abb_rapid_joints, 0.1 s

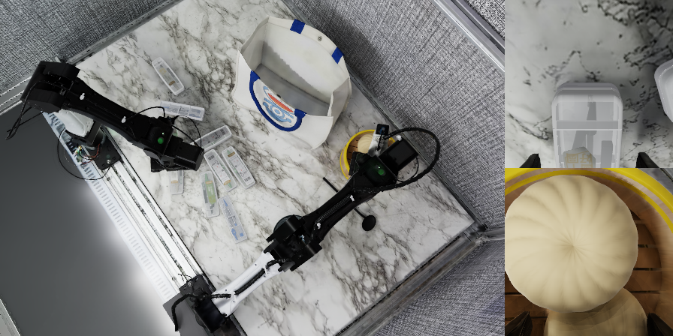R joints 3 152 146 -61 -8 -38, 598 -252 63, 40 16 -90, 64 -76 14, 78. L joints -55 94 55 -51 0 -114, 151 88 28, -1 1 -100, 86 -52 -1, 66. Camera 146 -298 1167, 15 21 -97, 81 -59 0
T_ROB_R: MoveAbsJ [3.0,151.8,146.4,-60.6,-8.3,-37.7], vmax, fine, tool0;
T_ROB_R: g_MoveTo 77.6;
T_ROB_L: MoveAbsJ [-54.9,94.3,54.8,-50.9,0.4,-114.3], vmax, fine, tool0;
T_ROB_L: g_MoveTo 65.7;

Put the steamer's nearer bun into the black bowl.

T_ROB_R: MoveAbsJ [2.2,153.6,147.5,-60.6,-9.3,-38.1], vmax, fine, tool0;
T_ROB_R: g_MoveTo 78.7;
T_ROB_L: MoveAbsJ [-54.8,95.1,52.5,-47.6,0.4,-114.8], vmax, fine, tool0;
T_ROB_L: g_MoveTo 65.8;
